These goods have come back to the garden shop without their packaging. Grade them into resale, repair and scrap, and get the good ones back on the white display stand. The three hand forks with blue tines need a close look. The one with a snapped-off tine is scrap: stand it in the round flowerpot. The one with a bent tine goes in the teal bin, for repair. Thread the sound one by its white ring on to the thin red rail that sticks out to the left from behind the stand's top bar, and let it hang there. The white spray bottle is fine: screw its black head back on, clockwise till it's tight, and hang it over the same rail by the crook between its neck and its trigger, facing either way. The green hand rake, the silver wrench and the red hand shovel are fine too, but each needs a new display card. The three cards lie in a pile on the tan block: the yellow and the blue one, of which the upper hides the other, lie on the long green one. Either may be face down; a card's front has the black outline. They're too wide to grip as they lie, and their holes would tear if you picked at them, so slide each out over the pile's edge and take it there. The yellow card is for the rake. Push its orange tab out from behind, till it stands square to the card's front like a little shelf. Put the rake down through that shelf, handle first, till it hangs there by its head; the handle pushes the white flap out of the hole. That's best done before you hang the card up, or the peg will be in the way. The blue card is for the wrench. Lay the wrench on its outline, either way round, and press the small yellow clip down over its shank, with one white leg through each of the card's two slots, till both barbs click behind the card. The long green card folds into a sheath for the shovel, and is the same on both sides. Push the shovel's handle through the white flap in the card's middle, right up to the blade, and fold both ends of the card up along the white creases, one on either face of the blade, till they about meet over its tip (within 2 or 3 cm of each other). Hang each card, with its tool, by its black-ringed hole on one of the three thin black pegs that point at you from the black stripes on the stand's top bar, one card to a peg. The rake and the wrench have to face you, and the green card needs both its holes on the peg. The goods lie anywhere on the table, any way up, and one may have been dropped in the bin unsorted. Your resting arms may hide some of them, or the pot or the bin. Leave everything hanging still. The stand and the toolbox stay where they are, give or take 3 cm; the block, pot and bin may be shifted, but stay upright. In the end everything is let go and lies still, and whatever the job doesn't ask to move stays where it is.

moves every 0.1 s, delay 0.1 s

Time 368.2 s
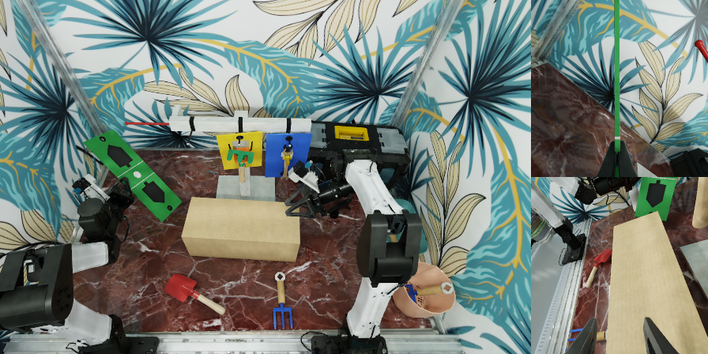C552 R521666354412545486504536593044 L396679392503502600570428499004

L510484500505507496497
L506484500505504500497
L504484500505503502497
L503484500505502502497
L502484500505502502497
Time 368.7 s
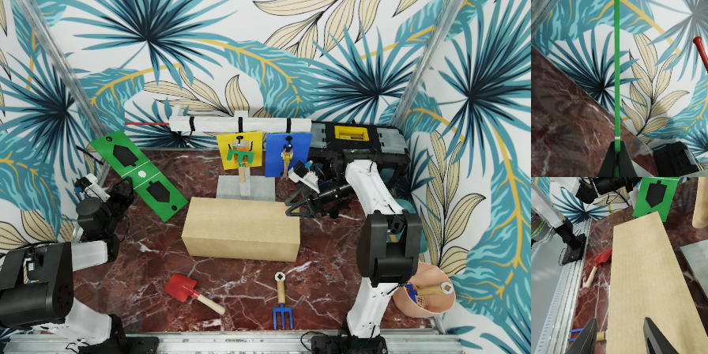C552 R521666354412545486504536593044 L400679392510502599564423495004

L501485500505501502497
L500487500505500502497
L500489499504500502497
L500491499503500502497
L500494499
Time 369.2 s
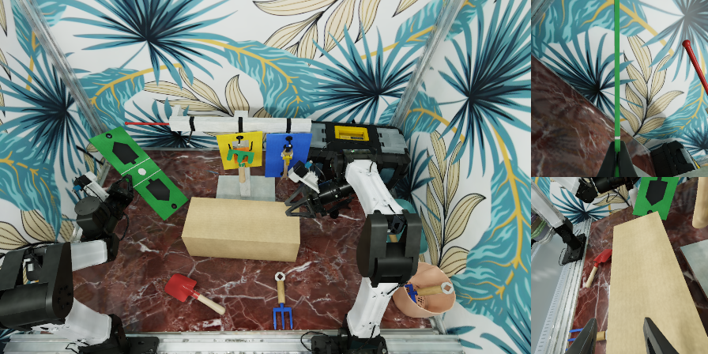C552 R521666354412545486504536593044 L400676392511499599564424492004

L500498500
hold
L499502500
L499502500
L499502501
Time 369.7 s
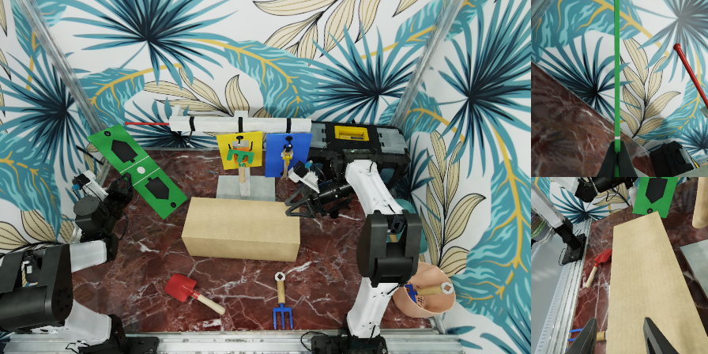C552 R521666354412545486504536593044 L400675392511497599565425490004

L500502501
L500502500
L500503500
L500503500
L500504500
R496503491501499495500 L496495497499494495497
R492505482502498489500 L492486493500488491497
R482512468504498479500 L493479490501488485497
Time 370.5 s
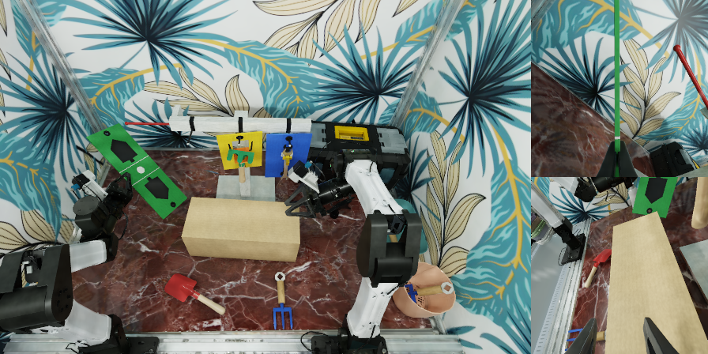C552 R520666353412546486504536593044 L399674392510497599565424491004

R475516458506498471500 L495476488503489481497
R466522458506500466500 L506488490501497477497
R462527467505503465500 L516500493498505475497
R457533475502507465500 L531510493494515477497
R455536480501510466500 L543514491492523480497
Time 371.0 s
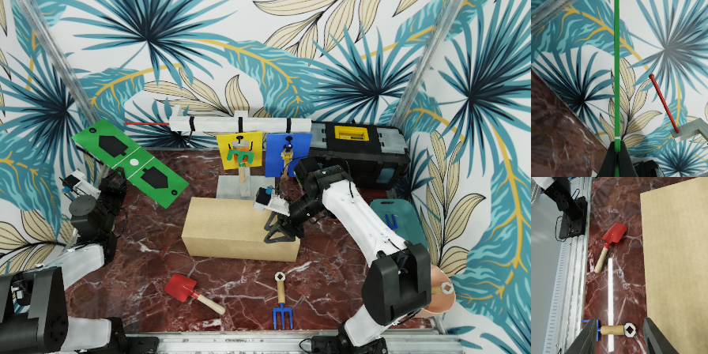C552 R504669334433571480503530595044 L400664389503490599549413490004

R451536481500512466500 L551515488493533486497
R448537483500514466500 L555516485494541490497
R443538487502516465500 L547517484495538494497
R443538487504518465500 L536516484497533496497
R446540487508521466500 L524511487498522497497
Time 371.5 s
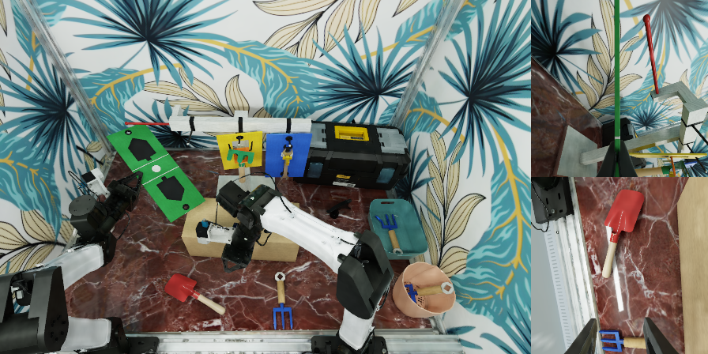C552 R477682320466591477516530594044 L417666385538493592532407479004

R451543486510523467500 L516507491499514497497
R463541487513523471500 L510505494499507498497
R471536490515522476500 L505506496498504498497
R486526495514519481500 L503507497498502498497
R493518500513515486500 L502507498497501498497
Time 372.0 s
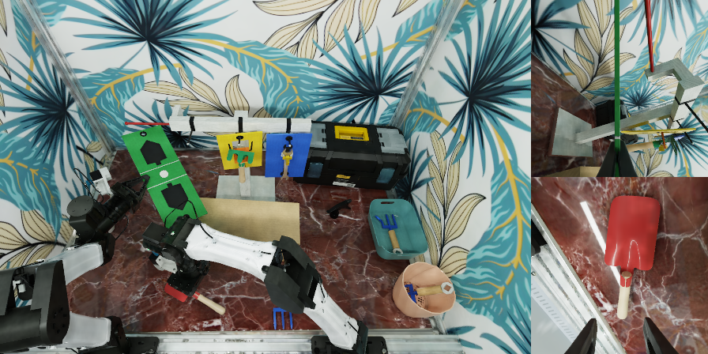C552 R453698310495599488539513591044 L423666382551492585527407474004

R501509505510511491500 L500508499497500498497
R504505508508507494500 L500508499497500498497
R505503508506505496500 L500506499
R503503507506503497500 L500503500
R502503507505502497500
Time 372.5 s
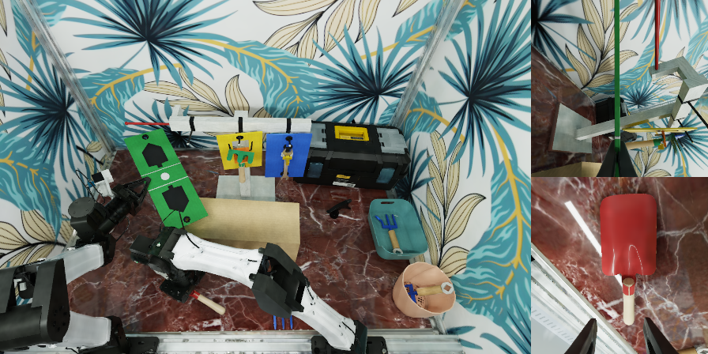C552 R451701309501600493549505587044 L423668382552493585525406477004

R502503506505501497500
R502503505504501498500
R502503503503500498500
R501502501
R501502499
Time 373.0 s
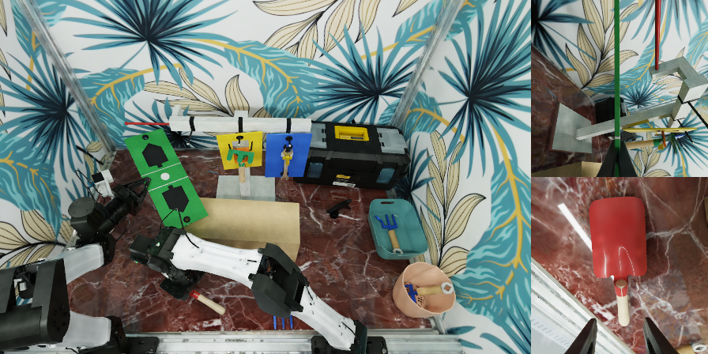C552 R451701311503600497550501587044 L423668382552493585525406477004

R500502498
hold
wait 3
R500511500500499500500
R500520500501498500500
R500520501
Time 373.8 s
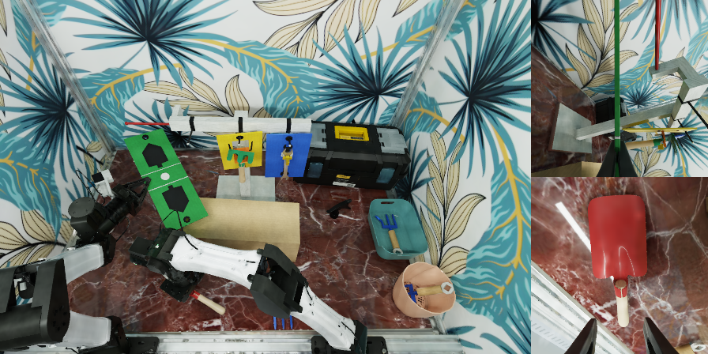C552 R452703310505600498550499587044 L423668382552493585525406477004

R498520502502497502500
R494516503503496503500
R495517502503496503500
R494511503503496503500
R495511502502496503500
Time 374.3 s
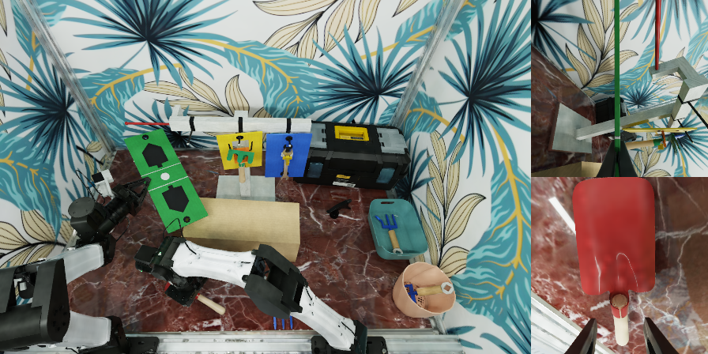C552 R453711310507600499548498588044 L423668382552493585525406477004

R495509503502497503500
R497509502501497502500
R497509502501498502500
R498510501
R499511501
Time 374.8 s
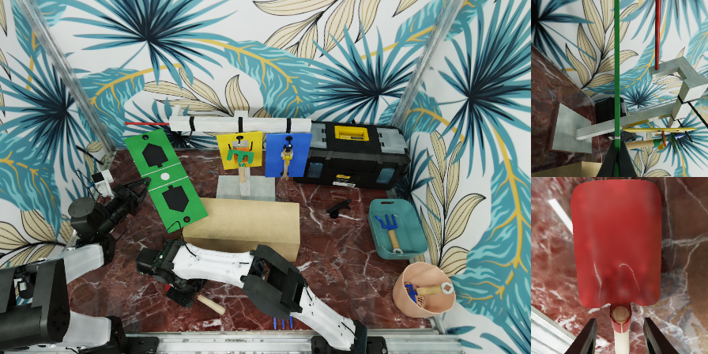C552 R452714310505600500547498588044 L423668382552493585525406477004

R499508501
R498505502
R499503502
R499503501
R500503501
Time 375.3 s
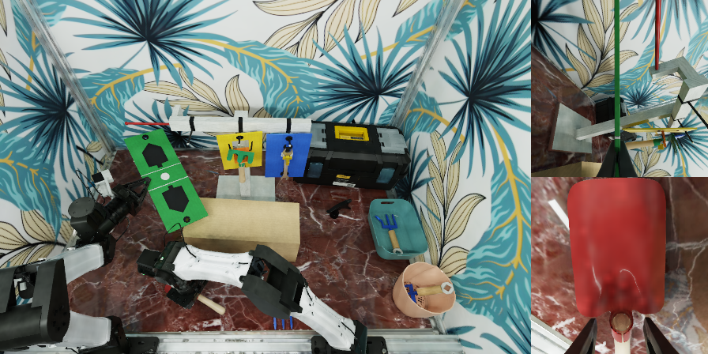C552 R452715310505600500547498588044 L423668382552493585525406477004

R500503501
R500503501
hold
hold
hold
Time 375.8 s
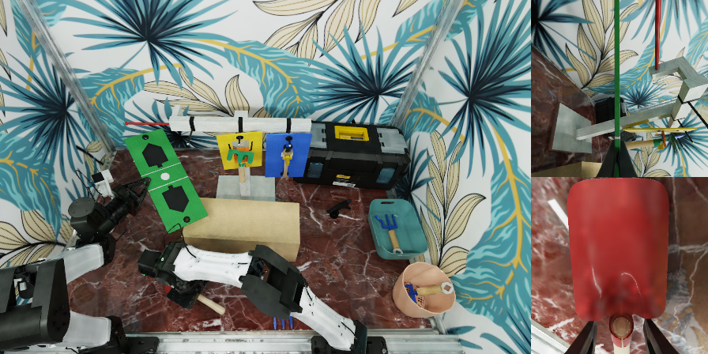C552 R452716310504600501546498589044 L423668382552493585525406477004

hold
R501499500500500500460
R501499500500500500460
R500499500500500500477
R500499500500500500484
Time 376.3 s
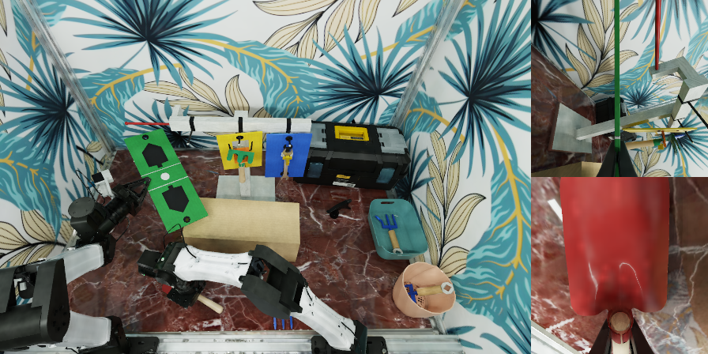C552 R452716310504600501545497589017 L423668382552493585525406477004

R501499500500500500484
R500499500500500500484
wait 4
R499486500
R499472500
R495456501502500503490
R491444501504500506490
R488431502508502512490
R485419503511503517490
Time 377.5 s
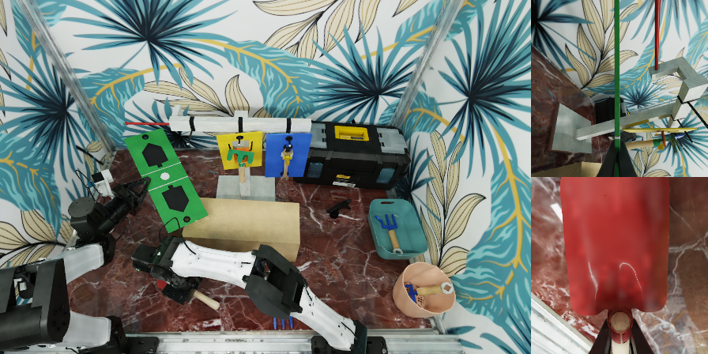C552 R450708311502600503545497589017 L423668382552493585525406477004

R483409508513506522490
R480406515514508526490
R483412525514512526490
R485420533514515526490
R487423547514519527490
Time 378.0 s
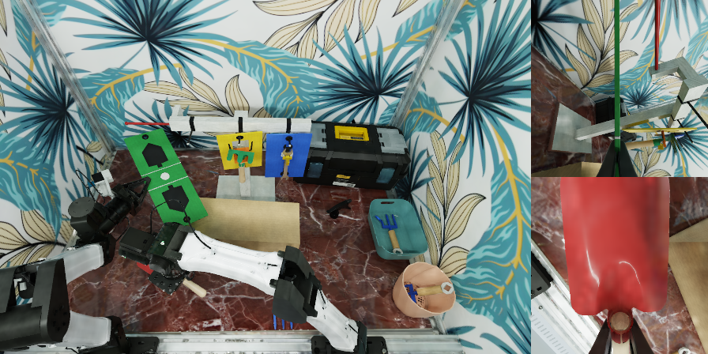C552 R445682314481597517551495586017 L423668382552493585525406477004

R490422557515521528490
R494419569518523530490
R497416573521522531490
R493416571524519531490
R488416570528517531490
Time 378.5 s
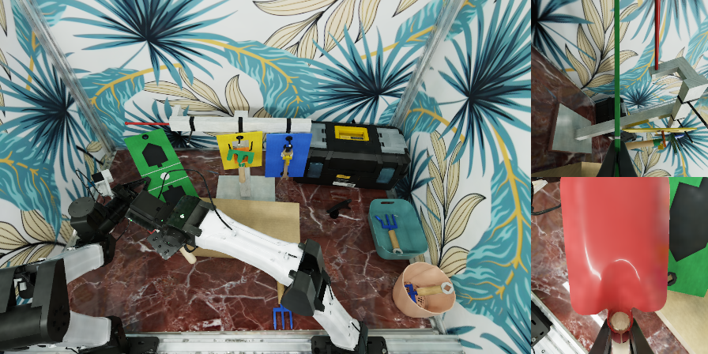C552 R443664334465585539569495572017 L423668382552493585525406477004

R480416570532517531490
R475414571535518532490
R476416567535519532490
R476424563534519530490
R482441552528518525490 L502502493496503496497
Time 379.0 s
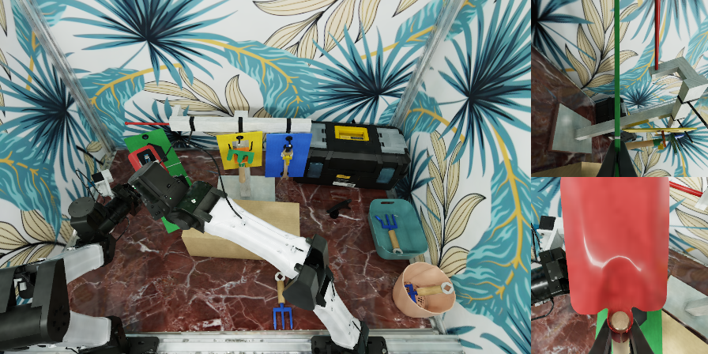C552 R437644355455555571582495556017 L423668382552493585525406477004

R487450544524516522490 L505505487491506491497
R494461531518513519490 L508508479485510485497
R499467523515510518490 L511510471480513480497
R502478516511507515490 L512513471481512481497
R503490512508505511490 L512515475481511483497
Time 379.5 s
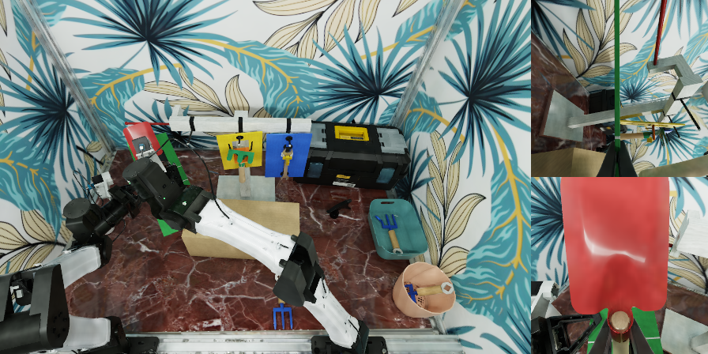C552 R431641366459533585590496544017 L424667378557494582513402483004

R506477508507504512490 L509515483485508488497
R507468506507503512490 L508506487491506491497
R508465505506503511490 L507500489496505494497
R508466505505502510490 L506500490497504496497
R509466504505502509490 L505500491498503497497
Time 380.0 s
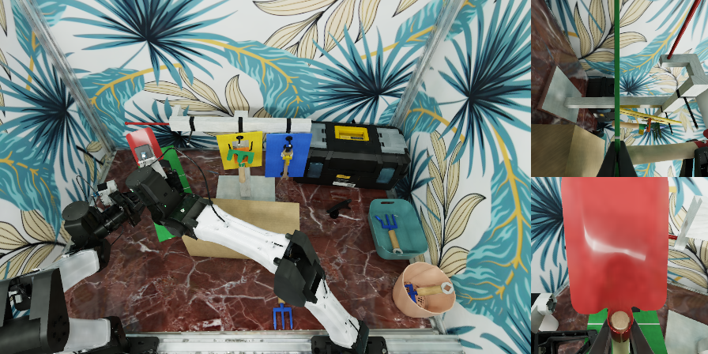C552 R430646368460530587591497542017 L426671374561498579502400496004

R509467504504502509490 L504500492499502497497
R508469503504502508490 L503501493
R506474502503501507490 L501503497
R503482501502501505490 L500502499
R501491501501500503490
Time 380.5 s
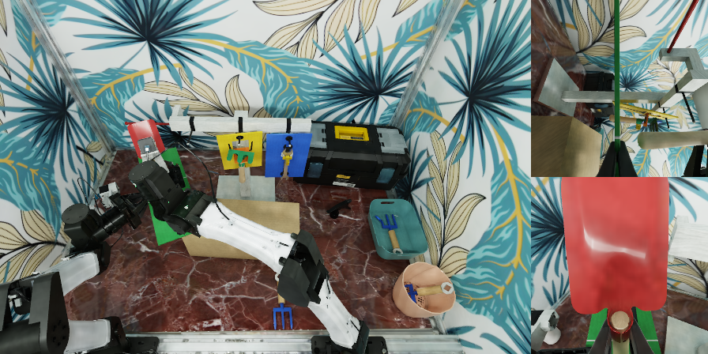C552 R432639368460525588591501541017 L428671371563497577499400497004

R499498500
hold
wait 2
R500503500500501500490
R501506500500503500490
R501509500501504500490
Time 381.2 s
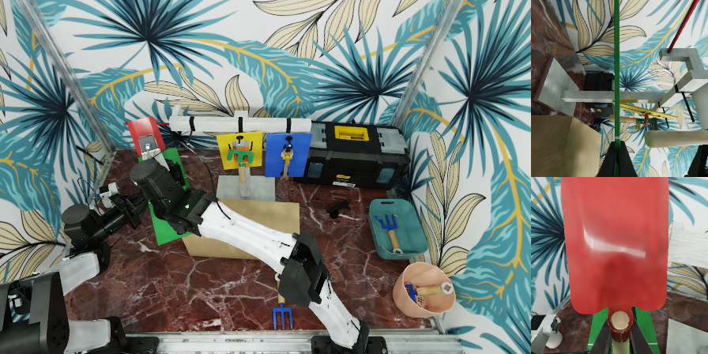C552 R432637369460523589591502540017 L428671371563497577499400497004

R501513500501505499490
R502518500500505499490
R502519500499504498490
R500517499499503498490
R499512498
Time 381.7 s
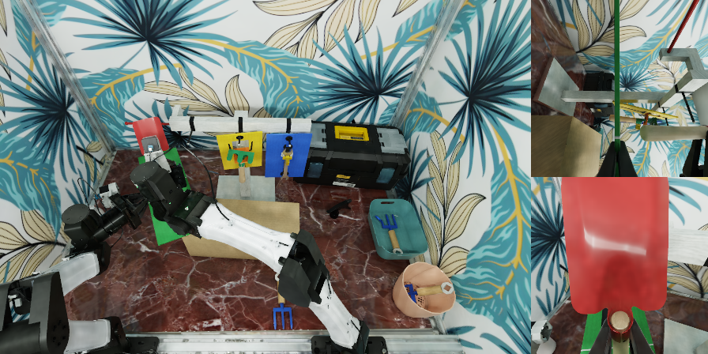C552 R434639370465521591594502535017 L428671371563497577499400497004

R498511497
R497512497
R497513496
R497512496
R496510496
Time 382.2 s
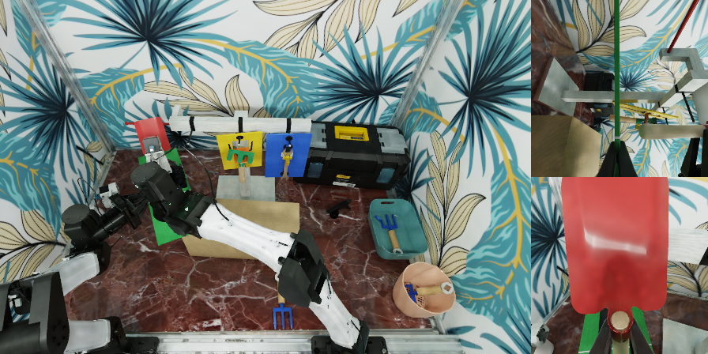C552 R434640370467521592594502533017 L428671371563497577499400497004

R497505497
R498503498
R499503500
R499503501
R500502501
R499502501
R500502501
R499502501
R499503501
R499502500
R500502500
R500502500
R498506499500499498490
R496511497500499497490
R495514497500499496490
R495517497501499497490
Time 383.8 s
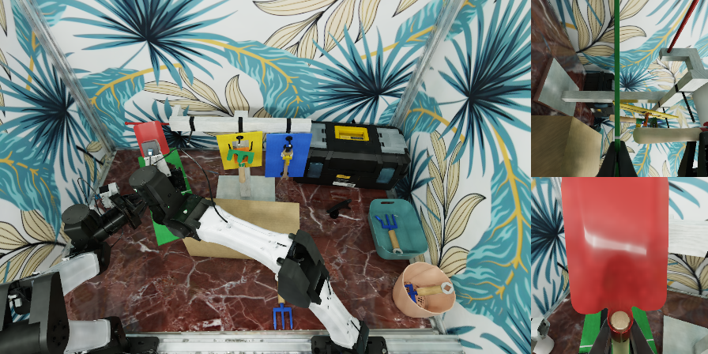C552 R433641369466522592594501534017 L428671371563497577499400496004

R496517498
R497518499
R498514499
R498512499
R498516499
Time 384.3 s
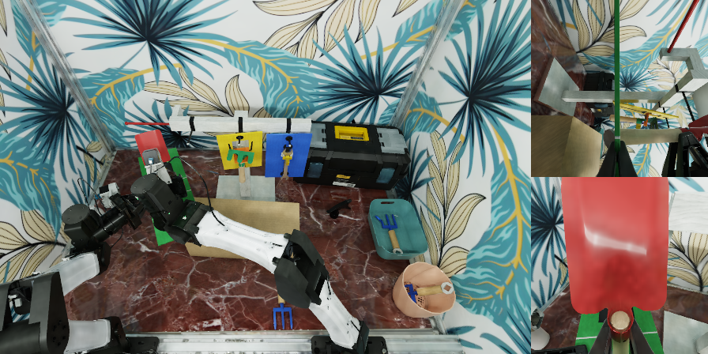C552 R433649369467523591594499534017 L428671371563497577499400497004

R498518499
R498518498
R498515498
R498510499
R498506499502499502490
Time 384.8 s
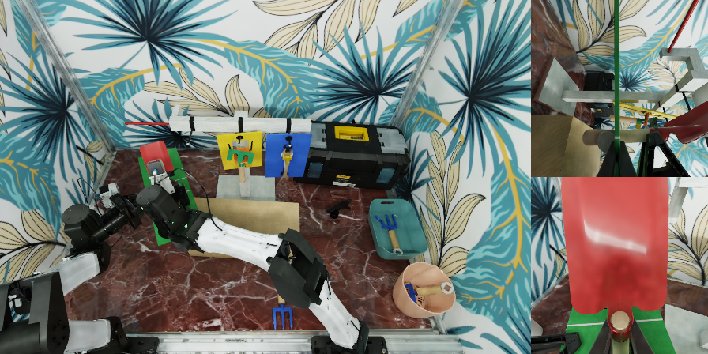C552 R433658369467525591594498534017 L428671371563497577499400497004

R498505499
R498507499
R498507499
R498508499
R498510499
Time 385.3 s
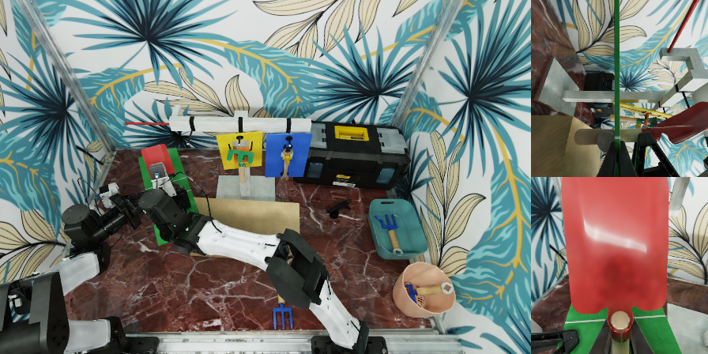C552 R433660369467523591594499534017 L428671371563497577499400497004

R498510499
R498508499
R498505499
R498504500
R498505499
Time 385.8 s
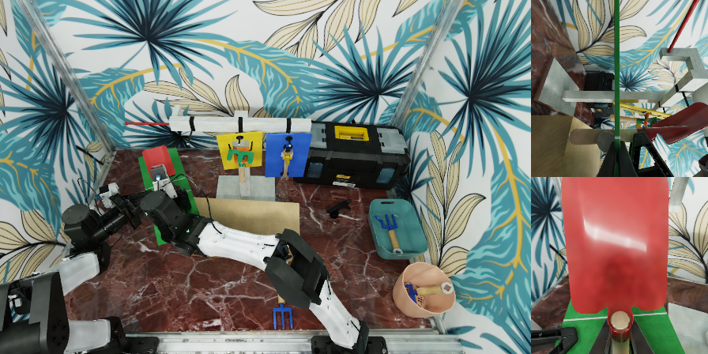C552 R433662368467523592594500534017 L428671371563497577499400497004

R498505499
R498505499
R498503500
R498503499
R498503499
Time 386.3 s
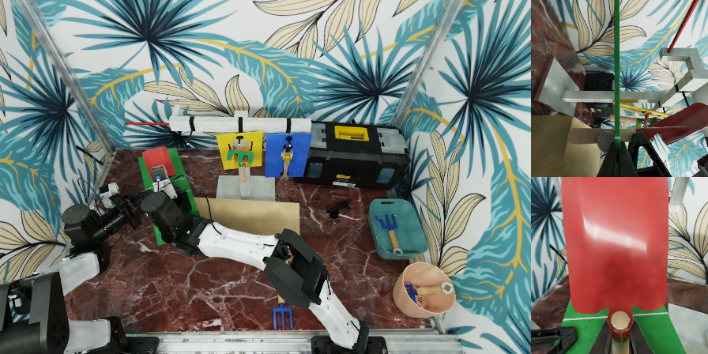C552 R433662368467522592594499534017 L428671371563497577499400497004

R499502499
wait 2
R499501499500499500518
R499501499500499500518
R499501500500500500515
hold
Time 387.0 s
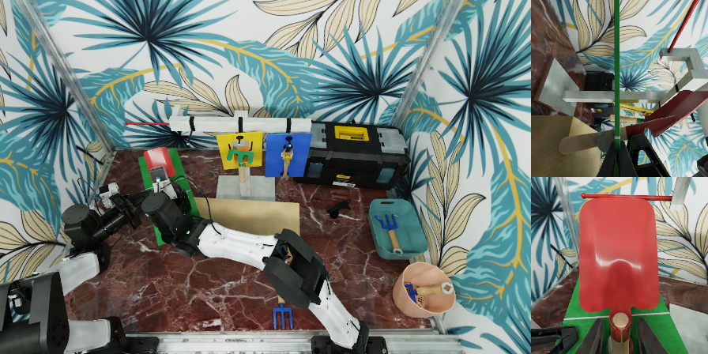C552 R432663368466522592594499535033 L428671371563497577499400497004

hold
hold
hold
hold
R504499492
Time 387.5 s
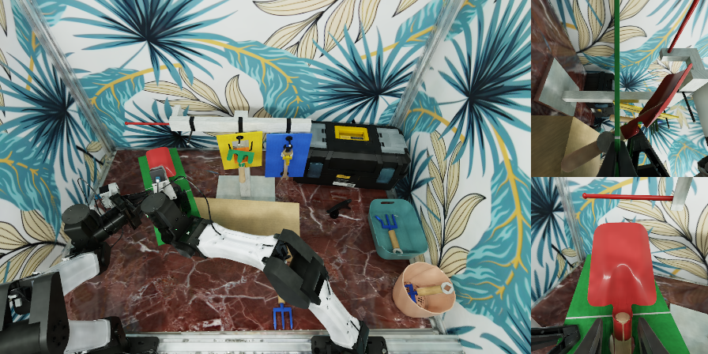C552 R432663368466522591594499535033 L428671371563497577499400497004

R507498483
R508498483
R510496479
R510494479 L499497501
R512493481 L499497501
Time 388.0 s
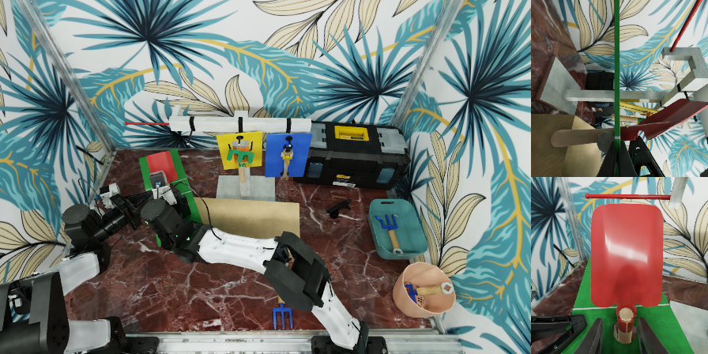C552 R433663364466521592594500535033 L428672371564498577500400497004

R512492483 L499497501
R512491486 L499498501
R512491488 L499498501
R512490488
R512490488
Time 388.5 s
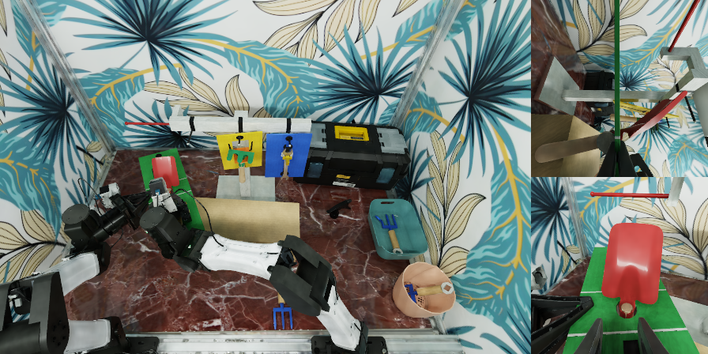C552 R434663359465521591593499536033 L428671371564497577499400497004

R512489489
R511489492
R510489495
R510489497
R510489497
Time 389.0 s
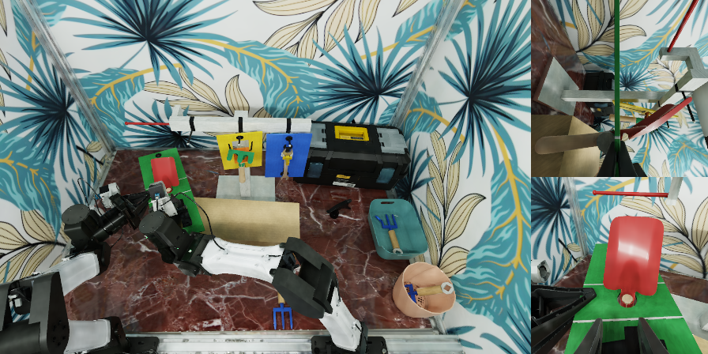C552 R434663357465522591593498536033 L428671371564497577499400496004

R510489497
R510489497
R509489498
R506489500
R503490501
R501494501
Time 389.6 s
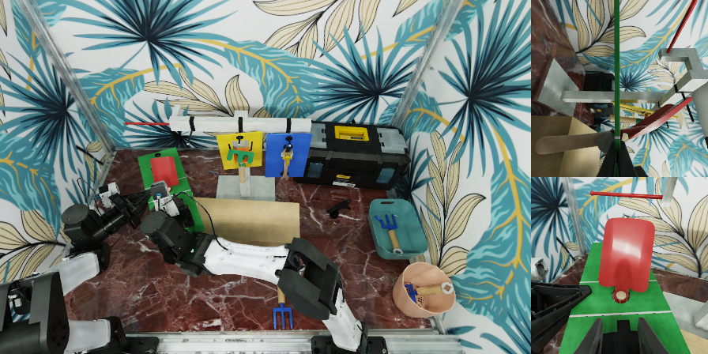C552 R437661356466523591594497535033 L427671371563497577499400496004

R500497501
R500498501
R499498501
R500498501
R499498501
R499498501
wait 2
R499498500
hold
R505495491501495502500
R511493481502491503500
R521488464505484505487
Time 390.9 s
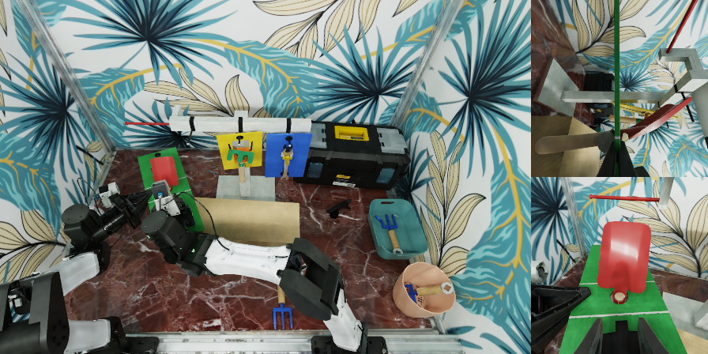C552 R438661355466522591593498536033 L427671371563497577499400496004

R524481452507478507487
R526475440510472509482
R526470434511468511489
R528469429512465512484
R528470426513464511489
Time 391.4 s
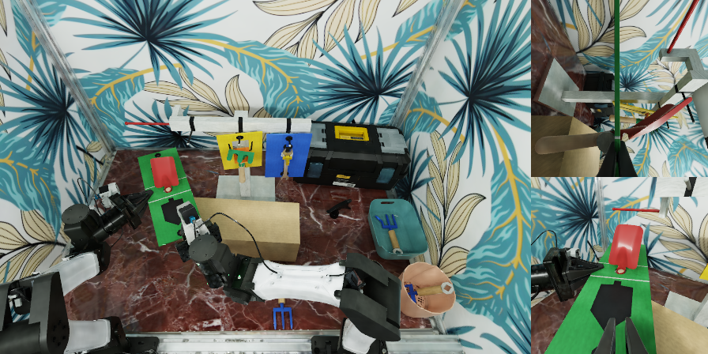C552 R455655335442513580581502559006 L427671371563497577499400497004

R529472425514463511500
R529475423514463510500
R530478423514463509500 L502490491500503499497
R531481421513463507500 L504479482500505498497
R527486429512467505500 L509463465500510497497
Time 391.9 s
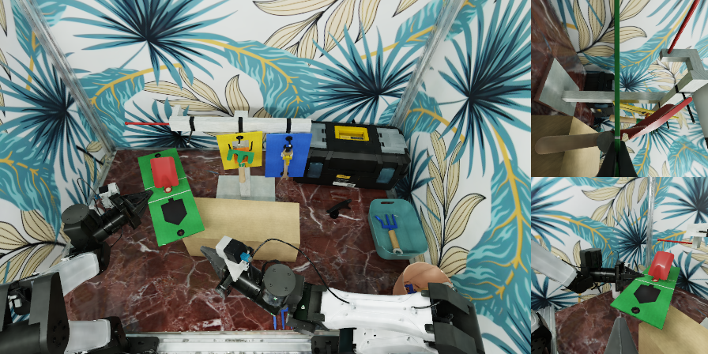C552 R473643309414490550550504587000 L427670371563497577499400497004

R523494436511470502500 L516453450500514495497
R512507452509477497500 L521460447497517494497
R504517463507482494500 L524473449493517494497
R497522477505489492500 L524486456490516494497
R493523485503493492500 L523491461490515495497
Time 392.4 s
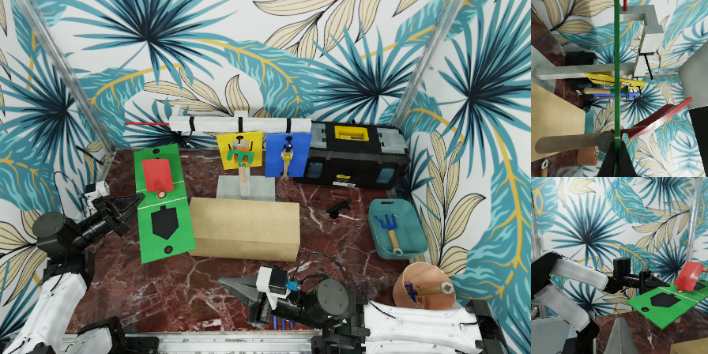C552 R485634290406474521523498597000 L433651353573491567497401489004

R492523491503495492500 L521492467491513496497
R492521494502496492500 L519492473493511497497
R493520495502497493500 L518492477494510497497
R493520496502498493500 L518492479495510498497
R495516497502498495500 L518491480496510499497
